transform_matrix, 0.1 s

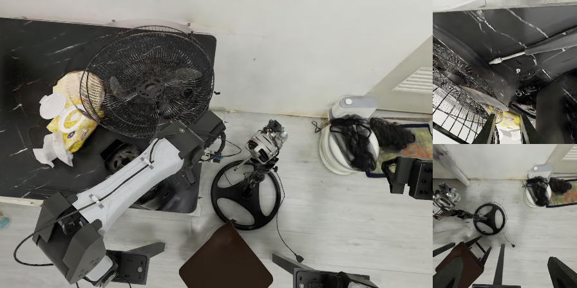R 277 -349 312, 47 3 -88, 3 -100 -2, 92. L 331 161 112, 28 36 -89, -96 10 -26, 29. Camera 134 23 820, 30 3 -95, 9 -100 0
right matrix: 0.884 0.029 0.467 0.277 0.018 -0.999 0.028 -0.349 0.467 -0.016 -0.884 0.312; gripper: 0.092
left matrix: 0.009 -0.960 0.279 0.331 -0.929 0.095 0.358 0.161 -0.370 -0.262 -0.891 0.112; gripper: 0.029

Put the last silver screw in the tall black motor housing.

right matrix: 0.884 0.029 0.467 0.277 0.019 -0.999 0.027 -0.349 0.468 -0.015 -0.884 0.312
left matrix: -0.150 -0.954 0.261 0.330 -0.854 0.258 0.452 0.169 -0.498 -0.155 -0.853 0.074
